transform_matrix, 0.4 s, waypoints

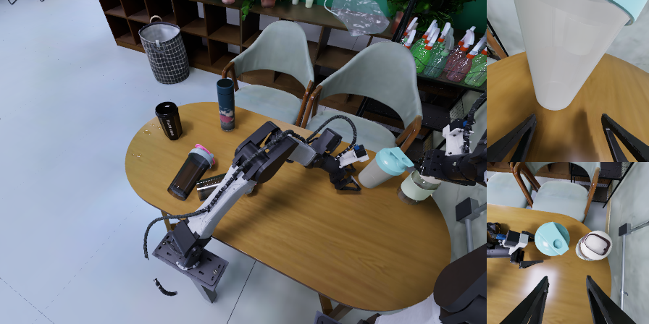R 443 -263 223, 59 15 -79, 19 -98 -4, 54. L 485 -131 33, 19 -88 -44, -94 -29 19, 92. Camera -119 3 714, 56 28 -78, 46 -89 0
right matrix: 0.783 0.193 0.592 0.443 0.126 -0.980 0.153 -0.263 0.609 -0.045 -0.792 0.223; gripper: 0.054
left matrix: 0.294 -0.937 0.186 0.485 -0.379 -0.293 -0.878 -0.131 0.877 0.188 -0.441 0.033; gripper: 0.092

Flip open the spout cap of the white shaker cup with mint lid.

right matrix: 0.721 0.361 0.591 0.456 0.248 -0.931 0.266 -0.247 0.647 -0.045 -0.761 0.227
left matrix: 0.196 -0.953 0.230 0.494 -0.338 -0.285 -0.897 -0.113 0.921 0.099 -0.378 0.084; gripper: 0.093
